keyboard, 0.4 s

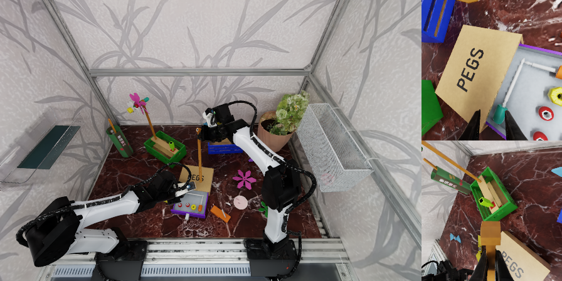R -52 624 548, -67 65 35, 74 56 37, 8. L -130 793 371, 48 73 49, 26 41 -87, 25. Camera 878, 0 76 65, 100 0 0

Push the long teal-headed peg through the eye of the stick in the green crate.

R> x8 L> a13 f5 s13 i5 e9 j11
